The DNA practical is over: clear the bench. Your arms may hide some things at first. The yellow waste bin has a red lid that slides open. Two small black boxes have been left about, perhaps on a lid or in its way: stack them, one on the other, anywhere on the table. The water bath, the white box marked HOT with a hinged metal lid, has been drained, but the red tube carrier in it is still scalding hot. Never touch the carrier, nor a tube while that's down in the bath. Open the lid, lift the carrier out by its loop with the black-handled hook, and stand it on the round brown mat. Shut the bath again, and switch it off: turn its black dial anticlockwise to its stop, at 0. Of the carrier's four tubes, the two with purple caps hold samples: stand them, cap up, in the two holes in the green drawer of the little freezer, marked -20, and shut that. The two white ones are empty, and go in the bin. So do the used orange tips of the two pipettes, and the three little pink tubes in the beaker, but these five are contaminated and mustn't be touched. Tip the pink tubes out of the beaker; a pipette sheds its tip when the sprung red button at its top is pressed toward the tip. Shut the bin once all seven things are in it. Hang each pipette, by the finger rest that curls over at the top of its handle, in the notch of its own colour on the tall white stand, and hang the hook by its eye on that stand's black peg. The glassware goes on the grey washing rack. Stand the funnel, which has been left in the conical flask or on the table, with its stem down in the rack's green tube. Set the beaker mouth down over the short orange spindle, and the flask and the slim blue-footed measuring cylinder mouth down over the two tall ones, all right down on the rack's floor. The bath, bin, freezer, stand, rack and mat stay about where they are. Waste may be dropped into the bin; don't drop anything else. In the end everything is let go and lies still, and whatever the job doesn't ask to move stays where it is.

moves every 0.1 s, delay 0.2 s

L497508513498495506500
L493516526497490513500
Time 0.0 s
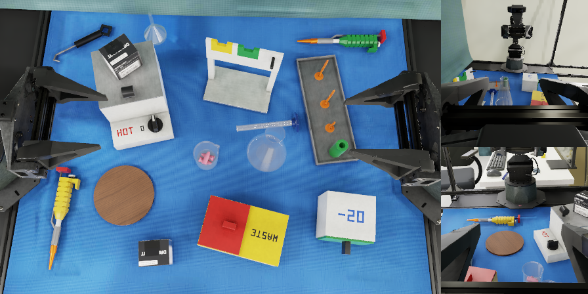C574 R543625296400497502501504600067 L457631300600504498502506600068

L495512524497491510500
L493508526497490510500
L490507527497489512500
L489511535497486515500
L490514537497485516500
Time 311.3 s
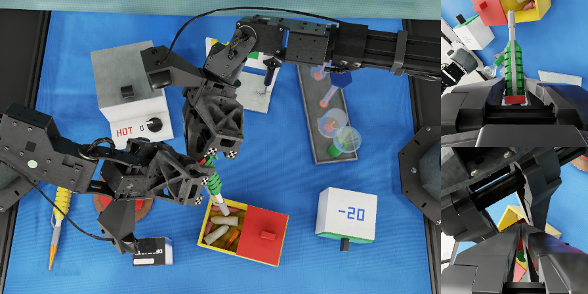C574 R486647291461570441473553580000 L493656289566573517569450448024

R504505497
R503503497
R502503497
R502503497
R502503497
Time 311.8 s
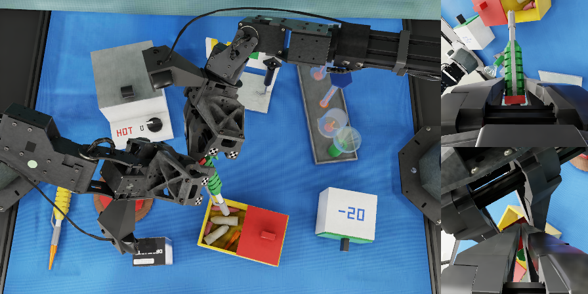C574 R487647291460570441474553581000 L493656289566573517569450448024

R502503497
R501503497
R501503497
R501503497
R501503497
R501503497
R498493502
R495483508
R491475513
R486470519
R486469526500506502500
R487467533500511502500
R497475543501515501500
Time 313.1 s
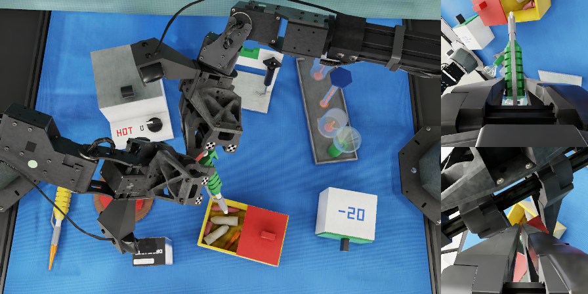C574 R486641291465572439472554580000 L493656290566573517569450448024

R507484549502518500500
R513485548503518501500
R518485547503518501500 L505497512503496503490
R520488545503518501500 L510494525506493506490
R522490546503518501500 L514494535508490508490
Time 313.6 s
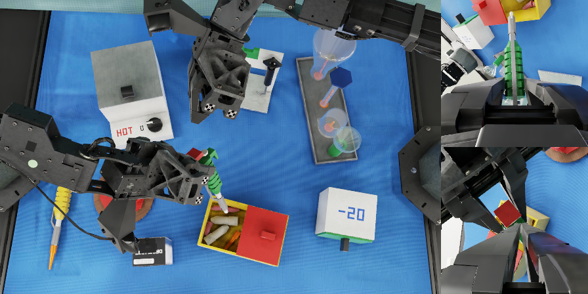C574 R489635304458574448489553584000 L493656290566573518569451448024

R522491547503518501500 L516498539508489509490
R523492547503519501500 L516503539508489510490
R522492546503519501500 L515505537508490509490
R522492545503518501500 L514504536508490509490
R524494545503518501500 L513504537509490510490
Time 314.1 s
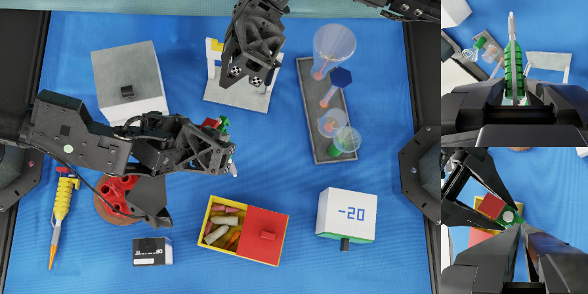C574 R499635318451578461510549586000 L499655304553577535581465453024

R524495546503518501500 L513503537508490510490
R526495546503519501500 L512503539508490510490
R526495545503519501500 L511503540509490509490
R524495543503518502500 L510503537508491509490
R517495533503513502500 L508501525506494506490
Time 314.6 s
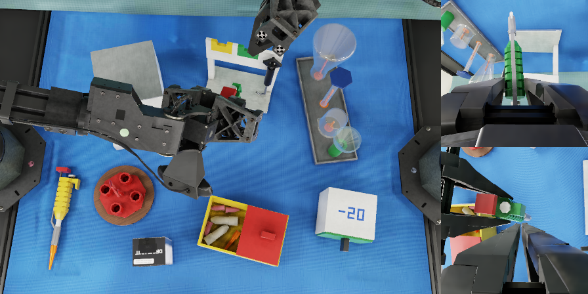C574 R510635333446580475530546584000 L505656320536578551591482463024

R514496529502512502500 L506501521505495505490
R513496526502511501500 L505501519505496504490
R513495527502511502500 L504501520505496504490
R512495526502510502500 L503500519504496504490
R510495523501509502500 L503500516503497504490
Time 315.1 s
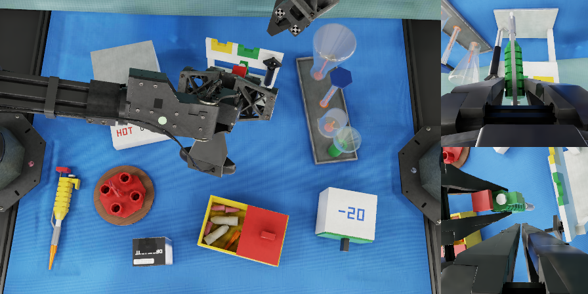C574 R518636341443581485542544580000 L508658330524576561595493471024

R508495521502508502500 L503499512503498503490
R507495520502507502500 L502499511503498502490
R507495519502507502500 L502499510503498502490
R507495520501507502500 L502500511502498502490
R507495520501507502500 L502499511502498502490
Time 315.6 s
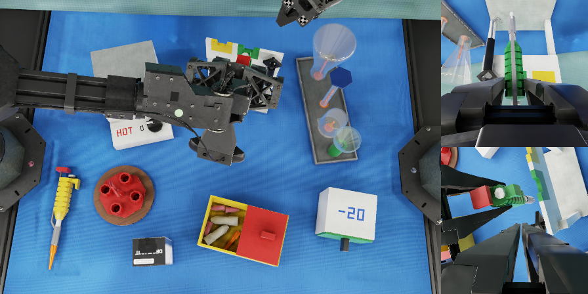C574 R521636345443581490547543577000 L509658335519574564597497475024

R505494517501507502500 L501498508
R503495514501505502500 L500499505
R501494512501504502500 L500498502
R501495512501504502500 L500498502
R501495512501504502500 L500498502
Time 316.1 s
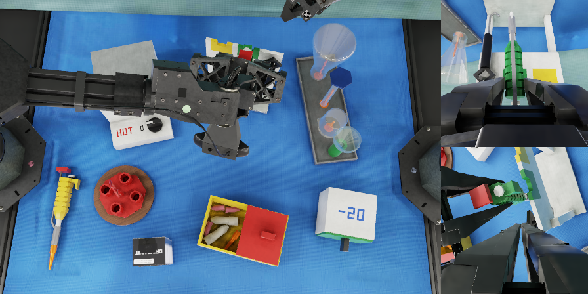C574 R523636347443582492550543576000 L510659338516574566597499477024

R501495512501504502500 L500498502
R501495510501504502500 L500498502
R500496507
R499496504
R499497502
R499497501
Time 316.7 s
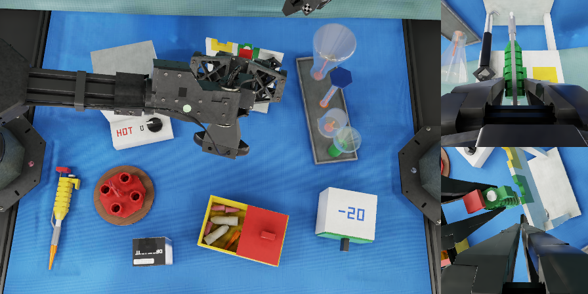C574 R524635350442581494552543574000 L510658338516573566597500477024

R499498501
hold
hold
hold
hold
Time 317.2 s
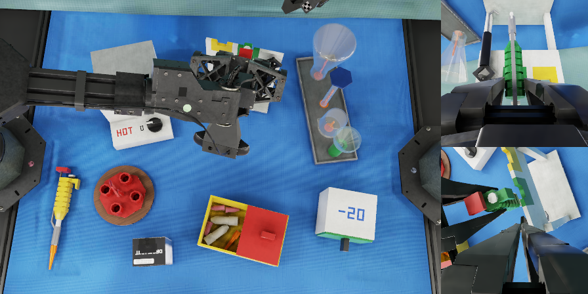C574 R523635350441581495552543574000 L510658338516573566597500477024

L500501504
L502502507
L502504511501500501490
L503504511
L503502508
L502504504
L501506501
L501508500
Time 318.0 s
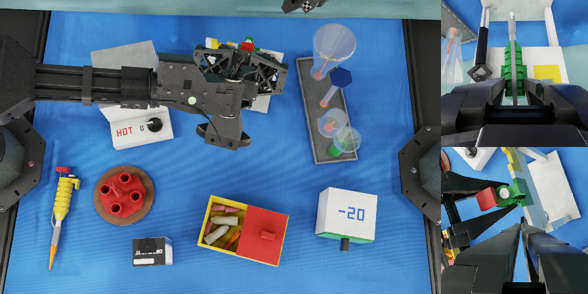C574 R523635350441581495552543574000 L511660342515573567597501477024

L500510500
L499509500
L498507499
L497506499
L497506499
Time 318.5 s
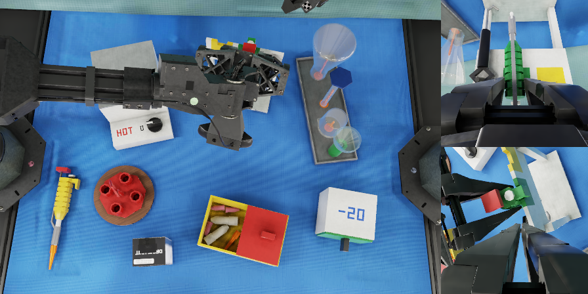C574 R523635350441581495552543574000 L512661343516573567597500476024

L497505499
L497505499
L498503500
hold
hold
hold
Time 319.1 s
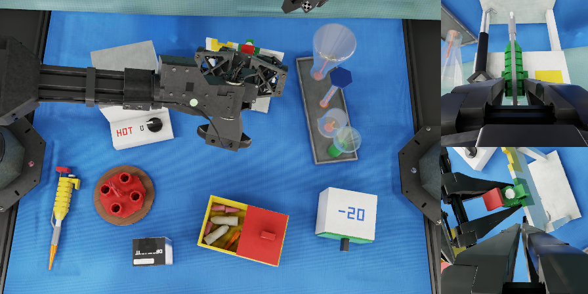C574 R523635350441581495552543574000 L511662342515573567597501476024

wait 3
L501502500
L501505500
L501508500
L501510500500499501490
L501507500
L500504500
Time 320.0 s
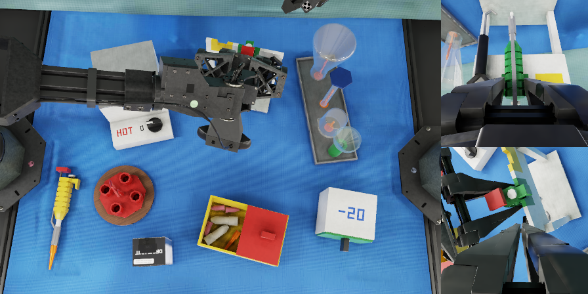C574 R523635350441581495552543574000 L511664343515573567597501477024

hold
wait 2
L500501499500500500514
L500501499500500500513
L500501499500500500511
hold
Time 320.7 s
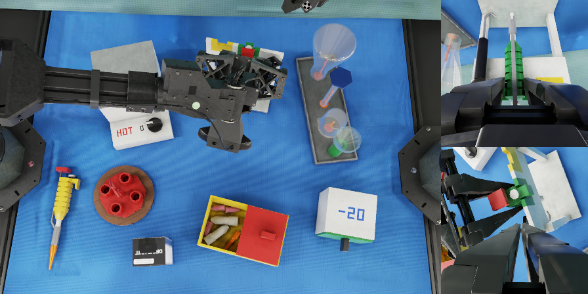C574 R523635350441581495552543574000 L511665343515573567597501477029

hold
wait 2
L499492492
L497482484
L494476474
L494470467499502497500
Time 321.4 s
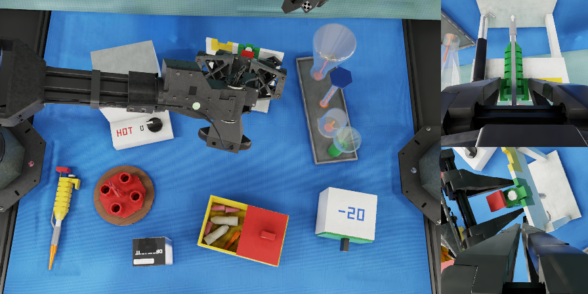C574 R523635350441581495552543574000 L511665342513573567598502478035

L486473464497501496500
L476481466495500497500
L472488469495499499500
L469494472495499500511
L466499475494498500511
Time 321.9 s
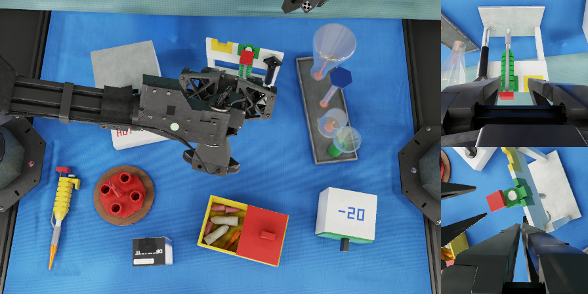C574 R523635350441581495552543574000 L504658330514575565598501478035

L464502476494497500507
L475501483496498500500
L475502483496499500500
L470505481494499500500
L466506477493499501500
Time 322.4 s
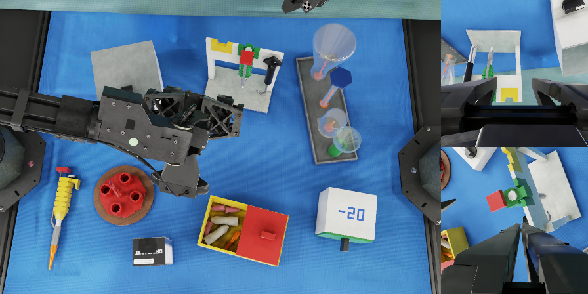C574 R523635350441581495552543574000 L491660321510579560598501482046

L476504482495499500500
L476505482495499500500
L472506480495499499500
L467508475494499499500
L477506481495500500500
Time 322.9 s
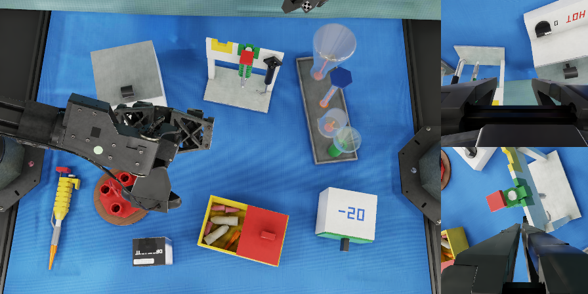C574 R523635350441581495552543574000 L478662315507584555599501486046

L476506482495500500500
L471508481495500500500
L466509476494500499500
L476507482495500500500
L475507483495500500500
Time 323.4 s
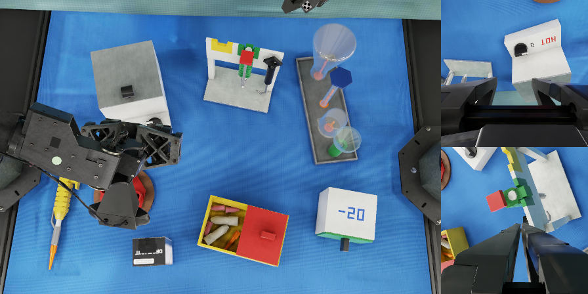C574 R523635350441581495552543574000 L465665307507587549599499487046

L470509483495499500500
L464511479494499501500
L474508484496500501500
L474510485495500501500
L470513483495500501500
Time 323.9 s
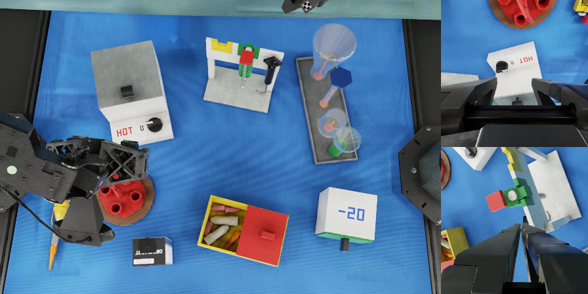C574 R523635350441581495552543574000 L453668301506590542599498489046

L465514479493500501500
L475511484495500501500
L476513483495500501500
L472516480494500502500
L468518475492501502500
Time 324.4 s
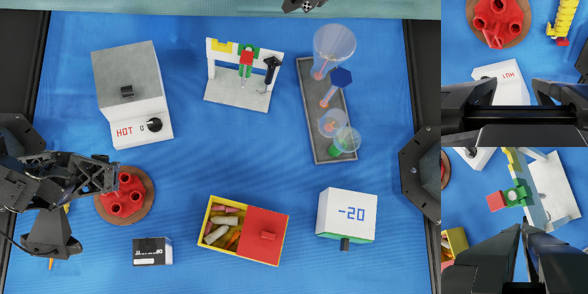C574 R523635350441581495552543574000 L441672295506593536600497491046

L477514482494501502500
L478516482494501502500
L475520479494501503500
L472522476493501503500
L478517481495501502500
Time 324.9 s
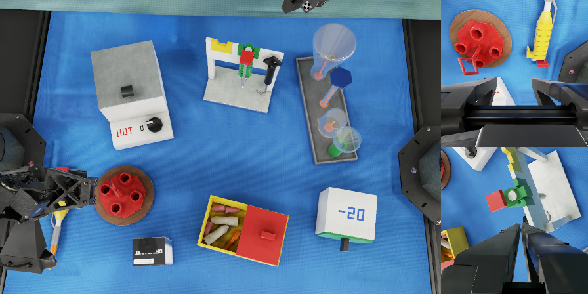C574 R523635350441581495552543574000 L430678287505596527600497491046

L483518487496501502500
L487519491497501502500
L488520493498500503500
L489518493
L489515495
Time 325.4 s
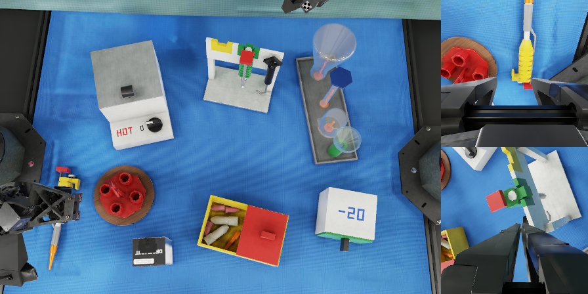C574 R523635350441581495552543574000 L423685281505598520600497491046

L491513496499501502500
L491512497
L492511497
L492511497
L492511497500500503500
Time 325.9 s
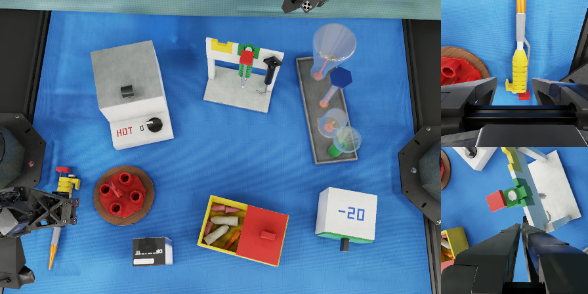C574 R523635350441581495552543574000 L420689279504598518600497491046

L494509498
L495506499
L496504500
L496504500
L496504500
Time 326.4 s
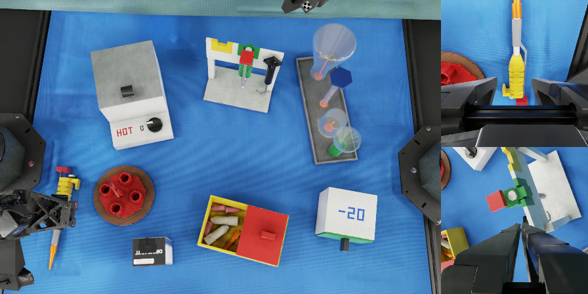C574 R523635350441581495552543574000 L419691279504598517600498491046

L496504500
L497503500
L498502500
hold
hold
hold
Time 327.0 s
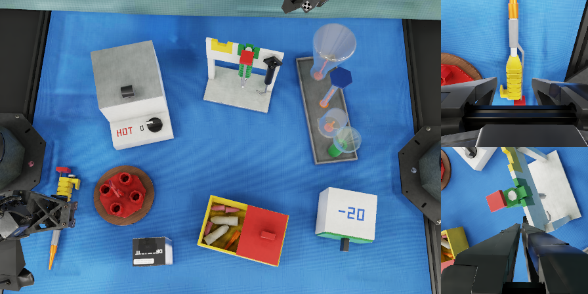C574 R523635350441581495552543574000 L418692279502598518600500491046

hold
L501506500
L500513502
L501516503
L500515504
L501512504
L501507503
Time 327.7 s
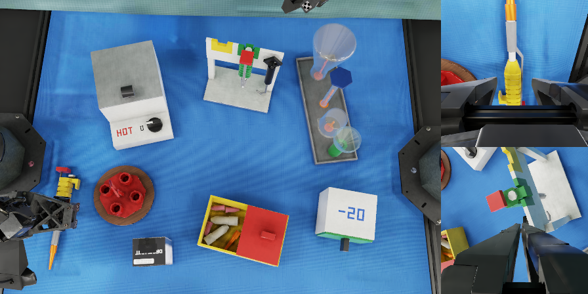C574 R523635350441581495552543574000 L418696279502598518599500489046

L502506503
L501507504
L501508504
L501509504
L501507503
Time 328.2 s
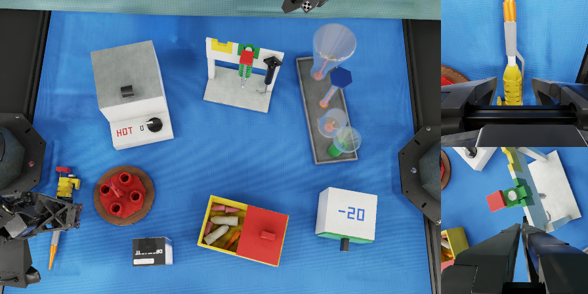C574 R523635350441581495552543574000 L418700279502598517599500489046

L501504503
L501501503
L501500503
L501500503
L501500503
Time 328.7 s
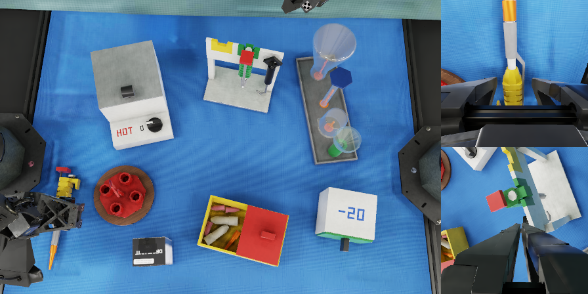C574 R523635350441581495552543574000 L418702279502598517599500489046

hold
hold
hold
hold
L500500499500500500460
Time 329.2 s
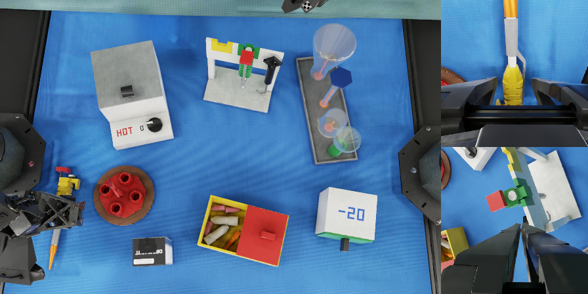C574 R523635350441581495552543574000 L418702280502598518600500490046

L500500499500500500460
L500500499500501499468
L500500499500501500475
L500500500500501500475
L500500500500501500475
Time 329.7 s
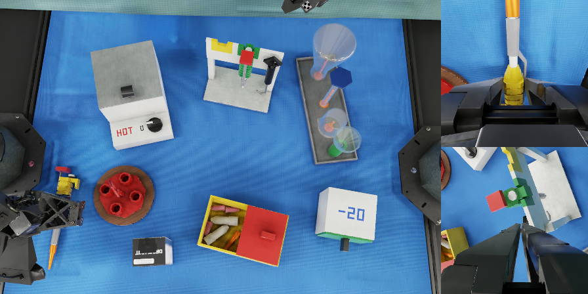C574 R523635350441581495552543574000 L418702280502598518600500491026

L500491499
L500482499
L503471500501503501490
L506463498503506503490
L514461500507509505490
L522462502509510506490
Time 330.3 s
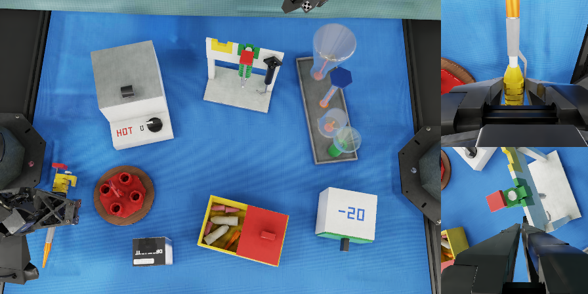C574 R523635350441581495552543574000 L418696281501598520599502487026

L521471502508508505490
L524474504508507505490
L529474505509509506490
L529475506509508505490
R494502491499494497500 L531476507509508506490
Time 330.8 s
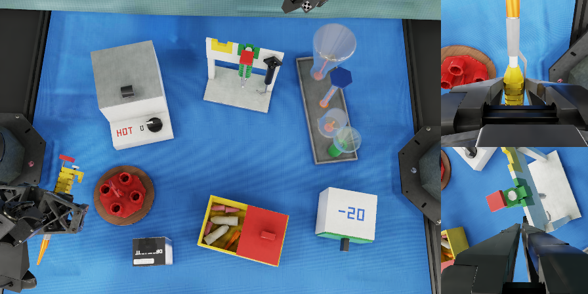C574 R523635350441581495552543574000 L425683282496595532596513473026

R487503483498488495500 L533475507510509507490
R486505480498487494500 L530478507509507505490
R483506478498486494540 L532479507510507506490
R482507477498485493540 L535479509511509507490
R485506480498487494534 L531482507509507506490
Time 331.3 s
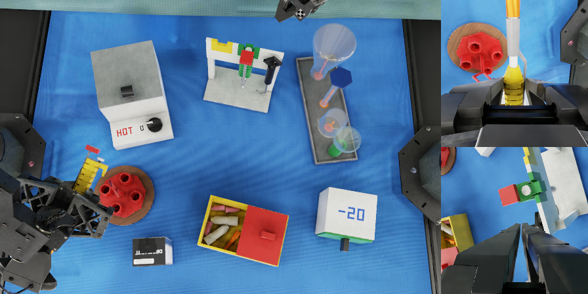C574 R520635346446583487546542578005 L438674284492588546589527463026

R485506479498486494515 L532485509509507506490
R484506478498484494500 L537487510510508507490
R487506481498486495500 L532489509509507506490
R486506479497486494500 L534491510510506506490
R486506478497485494500 L538492511511508508490
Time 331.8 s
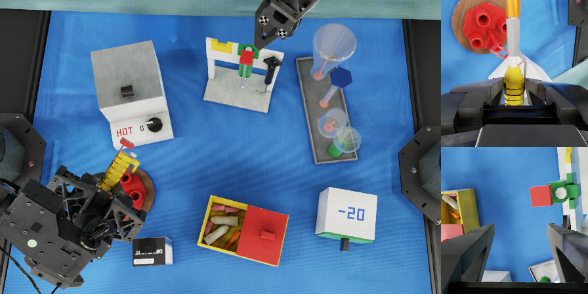C574 R513638337458587474533542585043 L451669287490579560580543457026

R488505480498487495500 L533493510509506506490
R488505478498485495500 L534492512509506506490
R487507477498484494500 L538491512511508508490
R489506480498487495500 L532492511509507506490
R489507477497486495500 L533490511510507506490
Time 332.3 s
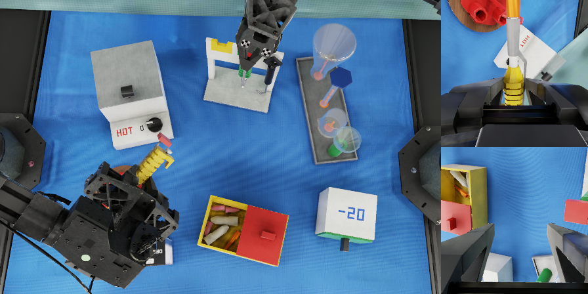C574 R507640329471588463519543588043 L465668291489568572568558455026

R488507476497484495500 L537488511511508507490
R490506479497486496500 L531489509509506506490
R490506475497485496500 L532489511510506506490
R488506473497484495500 L537488512511508507490
R490505476497486496500 L531489510509506505490
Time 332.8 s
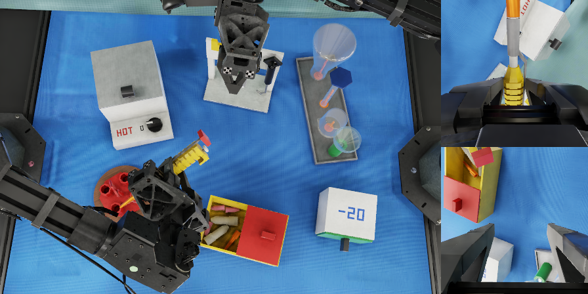C574 R502643321486588455504546589043 L479667294490556583554572458026

R491505475497486496500 L518489508505503501490
R492505477497486497500 L508489504
R493505478497487497500 L504490502
R496502483498490498500 L503491502
R499503487498492498500 L502491502
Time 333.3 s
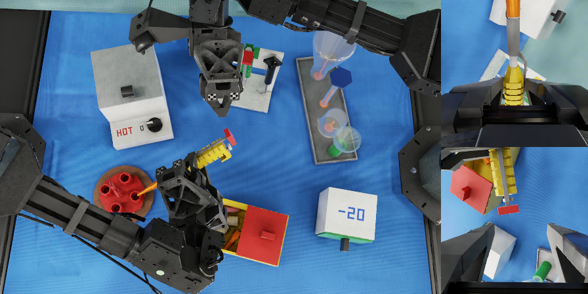C574 R497647312501587450490550586043 L488667296493547588546579461026

R500505489498493498500 L502491502
R500506490498493498500 L502492502
R500505490499493498500 L501494502
R501503490499493499500 L500495501
R501503492499494498500 L500495500
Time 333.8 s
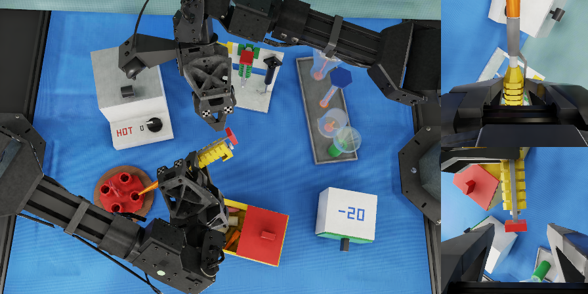C574 R495650307510585449483552584043 L488666296493547588547580461026

R501503492499494498500 L500496500
R501503493499495499500 L500497500
R501500495499496500500
R501499497
R502497497
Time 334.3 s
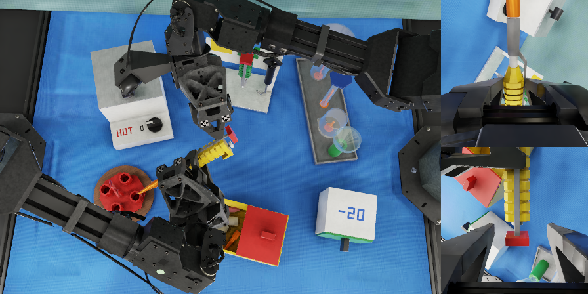C574 R495652304515584448479554582043 L488664296494547588547579461026

R502497497
R501496497
R501496497
R501497498
R500498499
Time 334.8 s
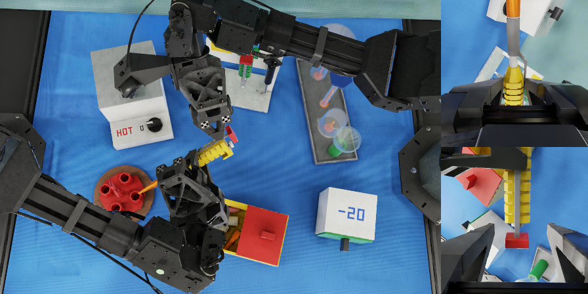C574 R495653304516584448478554581043 L488664296494547588547579461026

R501498500
hold
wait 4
R500498500
hold
hold
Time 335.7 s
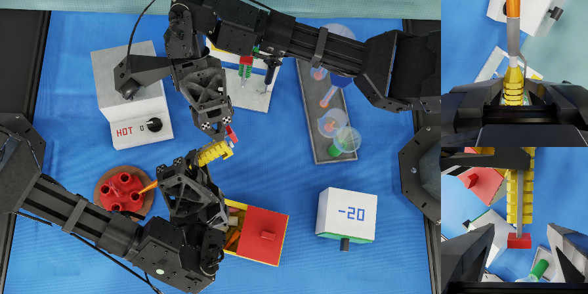C574 R495652304517584448478555581043 L488664296494547588547579461026

hold
R501505497500501500500
R502510493500502500500
R503514491
R503514491
R502513492
R502508496
R502507497
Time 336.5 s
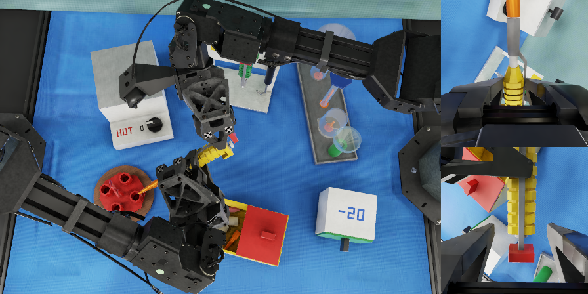C574 R496656301515584447479555581043 L488664296494547588547579461026

R501507496
R501509496
R502509495
R502507496
R501505498
